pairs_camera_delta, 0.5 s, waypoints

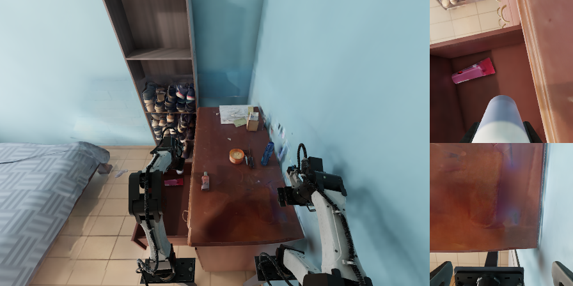R 308 232 665, 0 50 87, 100 -1 1, 93. L -206 129 926, 6 33 94, 98 16 -12, 39. Camera 839, 0 -70 -72

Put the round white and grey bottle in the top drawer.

R: position x=+0 y=+0 z=+0 grip=-1 | L: position x=-14 y=+83 z=+94 rotation rx=-0.8 ry=-2.0 rz=-2.7 grip=-11
